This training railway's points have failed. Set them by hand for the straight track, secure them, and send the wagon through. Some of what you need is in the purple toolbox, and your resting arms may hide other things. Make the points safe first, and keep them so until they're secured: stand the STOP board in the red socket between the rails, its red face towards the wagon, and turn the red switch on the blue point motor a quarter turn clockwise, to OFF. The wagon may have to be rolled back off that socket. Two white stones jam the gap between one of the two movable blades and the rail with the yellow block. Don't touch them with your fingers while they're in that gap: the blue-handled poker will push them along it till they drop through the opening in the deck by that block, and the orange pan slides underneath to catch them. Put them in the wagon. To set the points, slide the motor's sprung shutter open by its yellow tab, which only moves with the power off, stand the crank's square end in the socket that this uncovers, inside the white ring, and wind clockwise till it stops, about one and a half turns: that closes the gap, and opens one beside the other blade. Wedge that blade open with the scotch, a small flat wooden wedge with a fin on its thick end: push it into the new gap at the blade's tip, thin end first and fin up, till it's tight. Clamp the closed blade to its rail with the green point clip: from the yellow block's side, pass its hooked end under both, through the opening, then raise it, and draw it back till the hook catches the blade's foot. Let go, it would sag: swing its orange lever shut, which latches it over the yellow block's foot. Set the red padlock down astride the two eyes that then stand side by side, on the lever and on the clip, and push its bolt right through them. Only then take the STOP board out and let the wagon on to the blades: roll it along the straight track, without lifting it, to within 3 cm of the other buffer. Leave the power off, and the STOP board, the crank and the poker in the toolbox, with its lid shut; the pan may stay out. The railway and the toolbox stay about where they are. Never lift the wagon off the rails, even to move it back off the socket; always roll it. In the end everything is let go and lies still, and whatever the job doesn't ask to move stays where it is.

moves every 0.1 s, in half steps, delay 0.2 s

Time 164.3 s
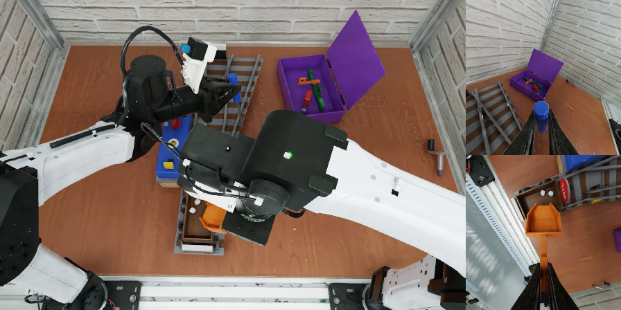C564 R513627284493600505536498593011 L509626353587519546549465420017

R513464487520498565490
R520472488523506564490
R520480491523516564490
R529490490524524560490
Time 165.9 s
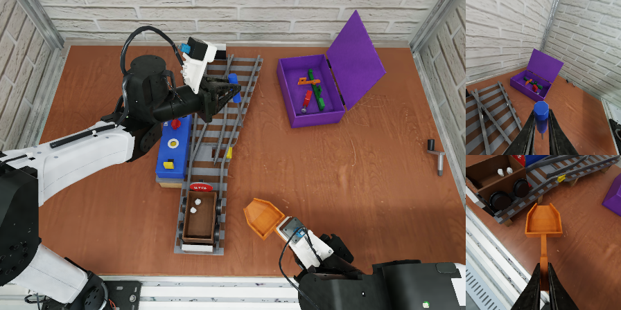C564 R537654277462576554574489567011 L509626353587519546549465420017

R466526517508526535490
R465526516506518535490
R466532511504510534490
R465528508502508530490
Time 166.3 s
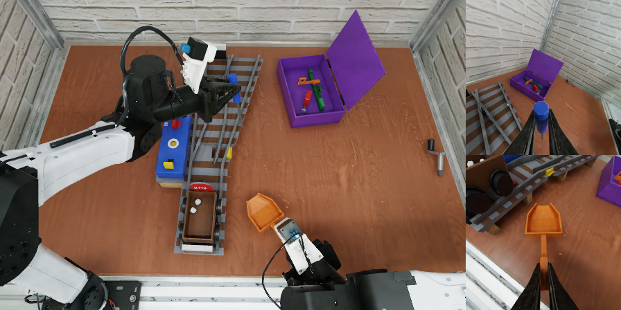C564 R536664279468571563583489555011 L509626353587519546549465420017

R461516507502506530490
R459506506503504528490
R462500506503504528490
R465494506503504525490
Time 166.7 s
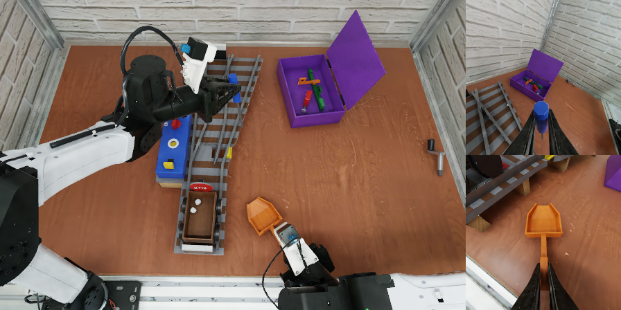C564 R536674279467570563584491554011 L509626353587519546549465420017

R469494504501504521490
R475496503501502518490
R479500501499502517490
R482504501499500514490
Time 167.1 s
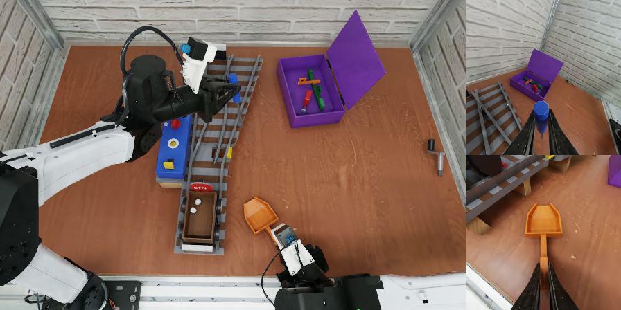C564 R534676280465567565585494553011 L509626353587519546549465420017

R484508500499500512490
R486504499497500510490
R487500497497500510490
R490500497497500508524
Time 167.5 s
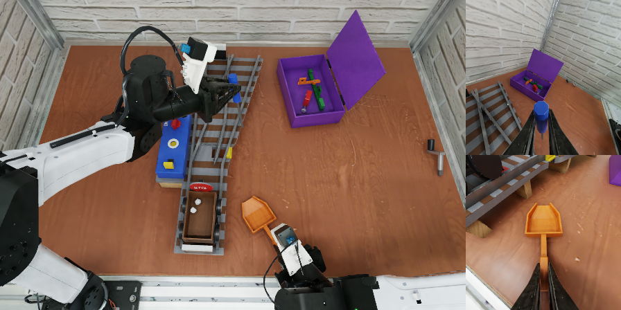C564 R533677280463565566585497552011 L509626353587519546549465420017

R492502497496498505524
R492500497496498505518
R488494496495498509500
R485492496495498509500
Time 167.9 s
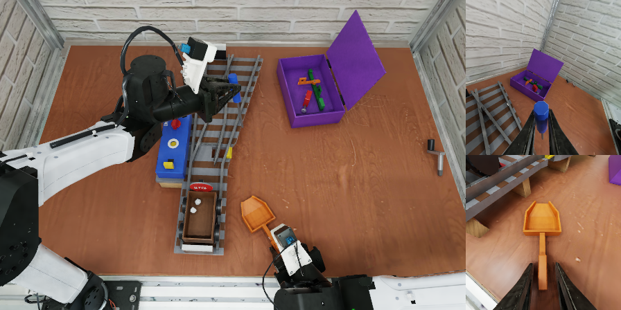C564 R533678280463565567586496551033 L509626353587519546549465420017

R485492496495498509500
R485490496495498509500
R485490496495500509500
R484490498497500510500
R484490498497500510500
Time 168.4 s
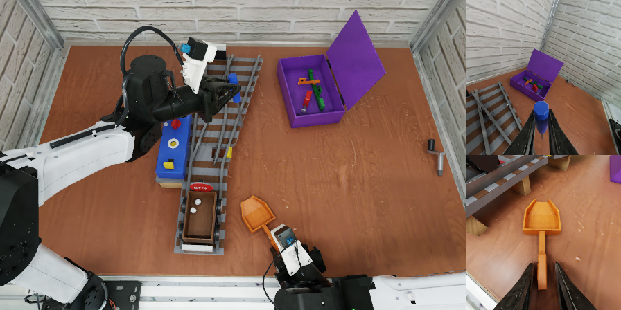C564 R533679280464566566586496552033 L509626353587519546549465420017

R483488499497500510500
R484488498497500510500
R481488498497500510500
R481488498497498510500
R481488498497500510500
R481488498497500510500
R481488498496500512500
R481488498497500510500
R481488498497498510500
R481488498497498510500
R481488498496500512500
R479442501496500512500
R477396507496498512500
R469368536508498519500
R472374562519496518500
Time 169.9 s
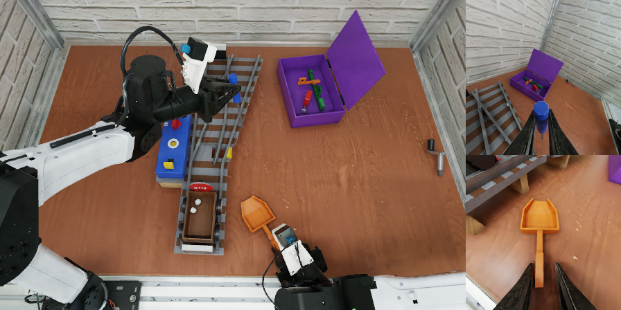C564 R533676280464566566586496551033 L509627353587519546549465420017

R483418576525494510500
R476434575527490511500
R459432575529486521500
R456442549525484523500
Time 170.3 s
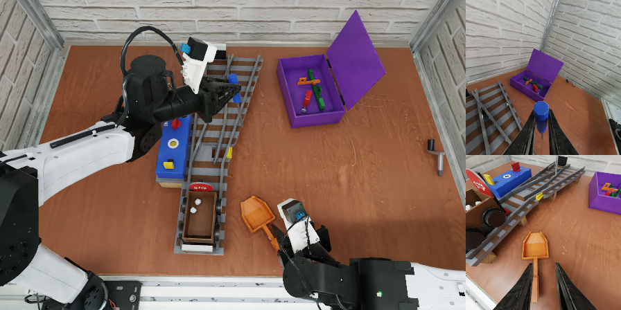C564 R532661289462559572588499547033 L509627353587519546549465420017

R449434552529484525506
R446422562532484530506
R451416578535488533500
R454420558531488532500
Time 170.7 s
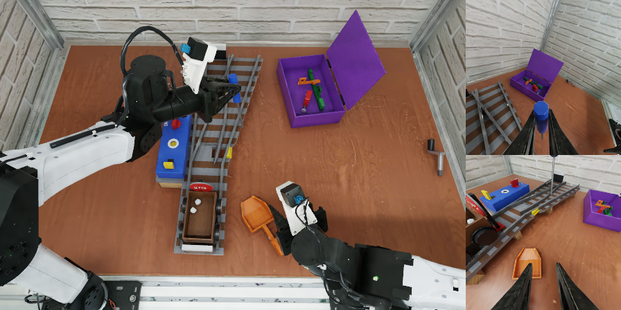C564 R531657301461550577588495548037 L509627353587519546549465420017

R448410556534484534500
R450402563539484538500
R455398579541488538500
R459406559537488534500
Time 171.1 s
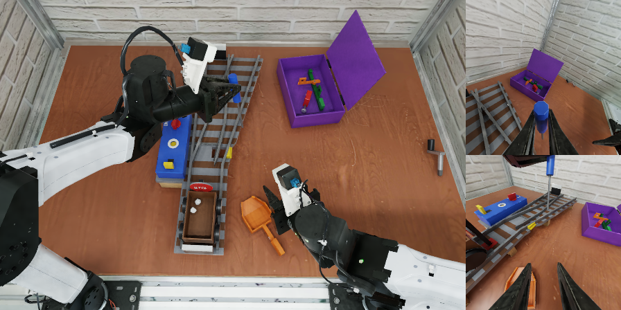C564 R529655309459542581588494548039 L509627353587519546549465420017

R454392558541486538500
R452380567546486539500
R454376578549488538500
R459378562546488536500
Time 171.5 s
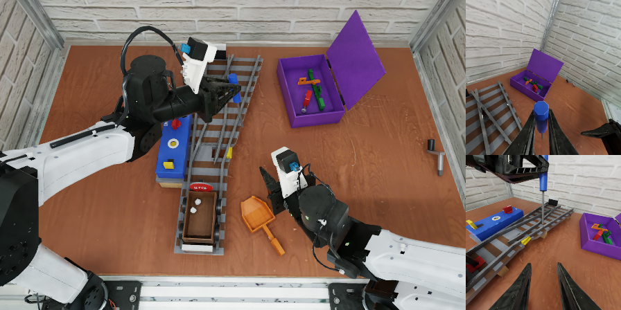C564 R527653321456531584588495548039 L509627353587519546549465420017

R456376552542486533505
R458384546538488530505
R461396546533490526500
R467410535528490522500
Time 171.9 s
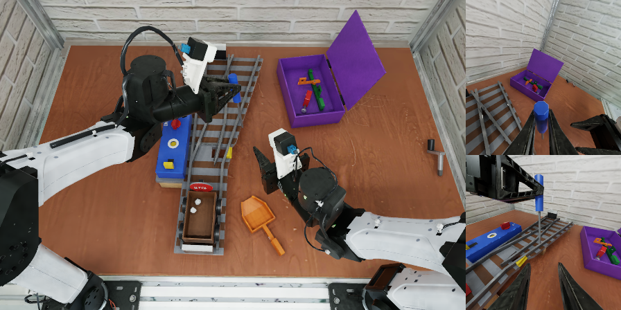C564 R524648330454520586588497548041 L509627353587519546549465420017

R472420526524490519500
R474424523522492517500
R474426523520492516500
R477432520519492515500
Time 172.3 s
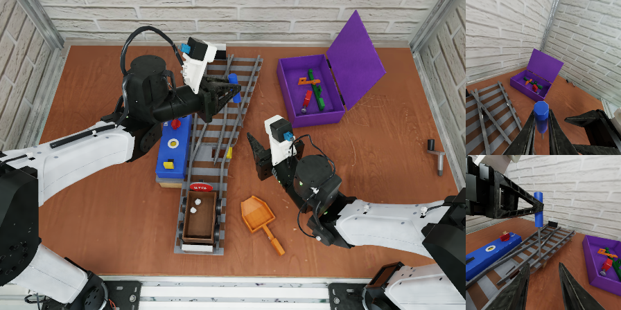C564 R520643337452513587587498549043 L509627353587519546549465420017

R478434518517494514500
R478438518517494514500
R478440518516494512500
R483446515515494510500
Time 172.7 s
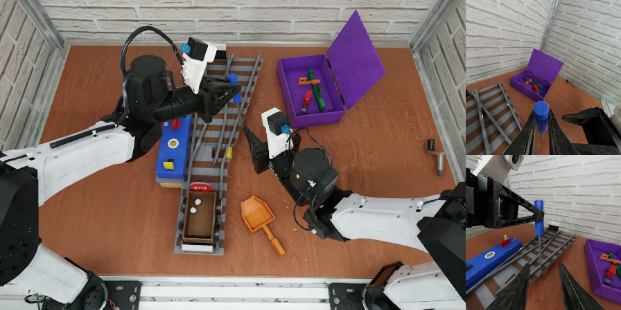C564 R518640340451511587587499549043 L509627353587519546549465420017

R487446510515494510500
R488450506515494510500
R488452506514494511500
R486450504514494511500
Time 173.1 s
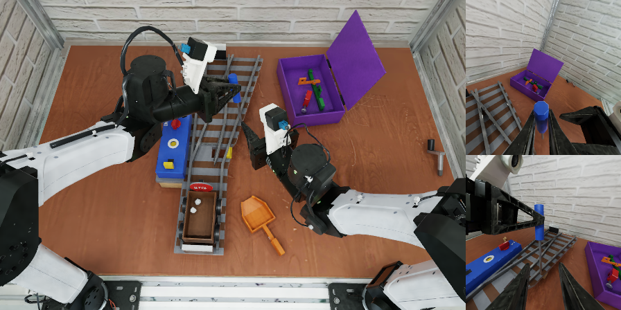C564 R517639341451510587587499549043 L509627353587519546549465420017

R486448504514494511500
R489448504514494511500
R489448504514494511500
R489448504514494511500
R489446504514494511500
R488446503514494511500
R490450503514494511500
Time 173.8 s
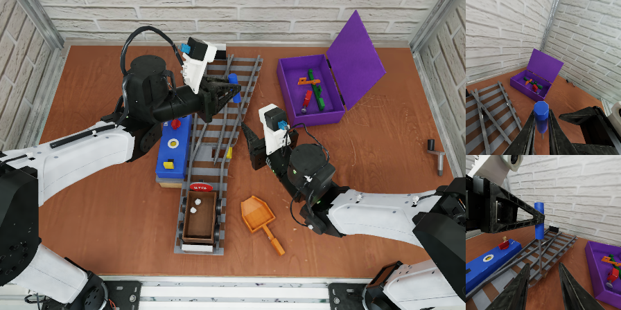C564 R517640341451510587587499549043 L509627353587519546549465420017

R492454501513496510500
R493454502513496510500
R493454502513496510500
R493454502513496510500
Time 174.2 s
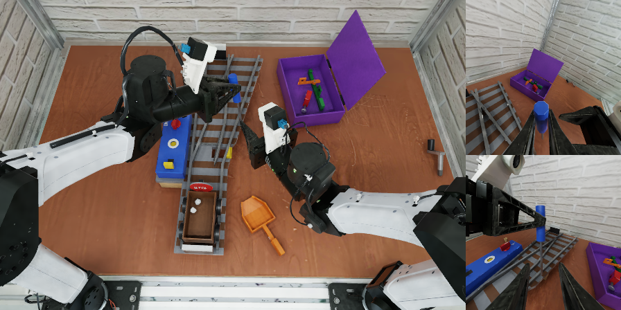C564 R517639341450510586587499550043 L509627353587519546549465420017

R493454502513496510500
R493454502513496510500
R493454502513496510500
R494458501514498508500
R497464500512498507500
R500474500508498506500
R498482499505498504500
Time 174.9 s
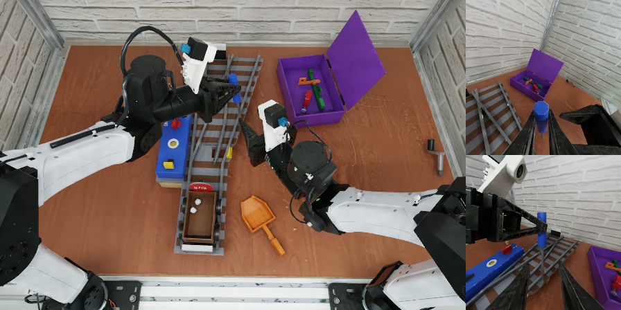C564 R516636342449506586586499551043 L509627353587519546549465420017

R500484500
R498486499
R501486498
R501488498
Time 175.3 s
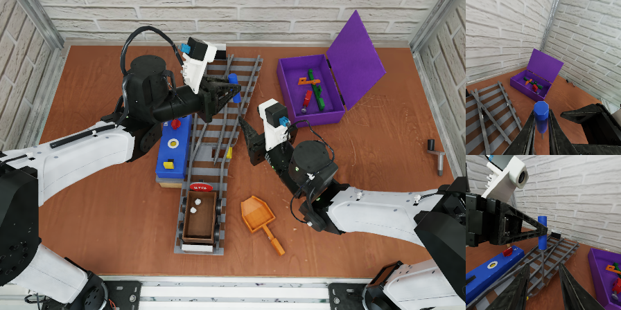C564 R516635342448504585586500552043 L509627353587519546549465420017

R501488498
R501488498
R501488498
R501488498
R501488498
R501488498
R501490498
R500494500
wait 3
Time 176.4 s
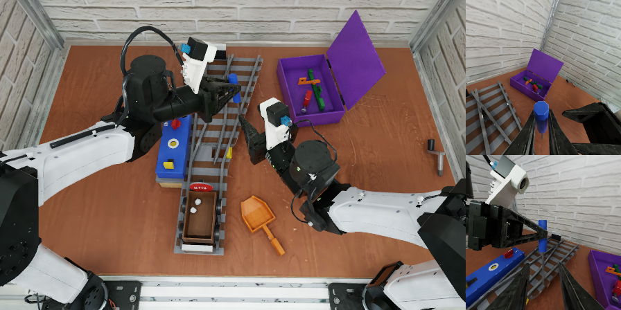C564 R516634342448503585586500552043 L509627353587519546549465420017

R493500509
R488500519
R482502526
R478516531
R478526531495500496500
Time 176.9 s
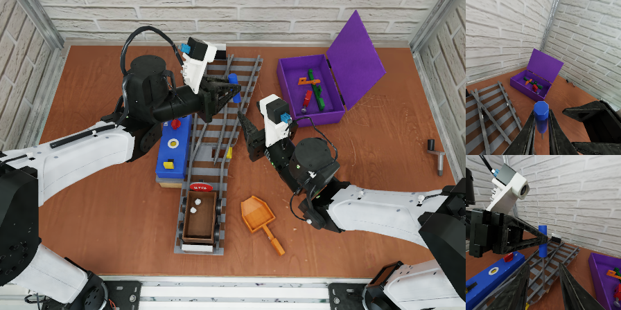C564 R515631343448500586586500552043 L509627353587519546549465420017

R478526531494500495500
R480522528495500496500
R481522524495500496500
R484528520494500495500
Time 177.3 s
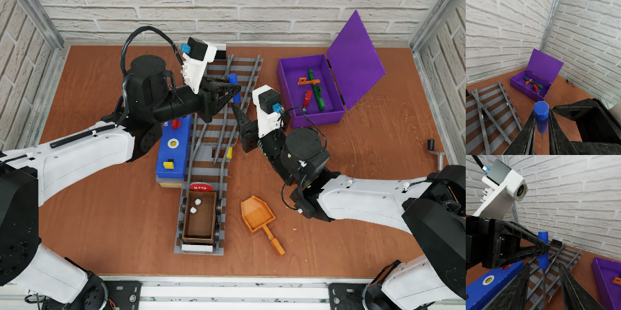C564 R512630348448499586586500552043 L509626353587519546550465420017

R488526516494500495500 L507498495
R488526516494500495500 L510498490498506499490
R485526519494500495500 L513498487498508499490
R483526522494500495500 L514498486498508499490
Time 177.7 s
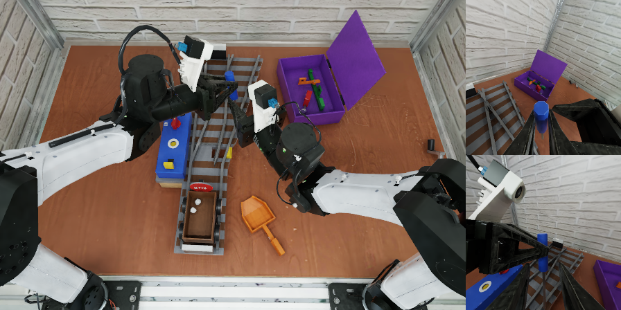C564 R510630350449499586586501551043 L507627355585519549553466422017

R484526523492500494500 L516498482500510497490
R488524519492500494500 L521498476500512497490
R490526513492500494500 L524498473500516497490
R491528508494498495500 L526500470497518498490
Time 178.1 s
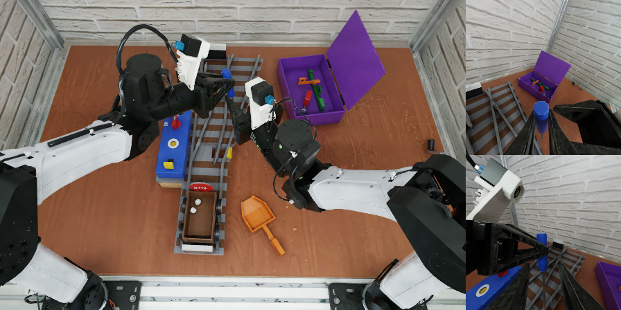C564 R509630352449499586586501551043 L505627357583519553556467424017

R491528508494498495500 L528502468497518498490
R491528508494498495500 L526502470497518498490
R491528508494500495500 L526502470497518498490
R489528507494500495500 L528502468497518498490
R491528508494500495500 L528502468497518498490
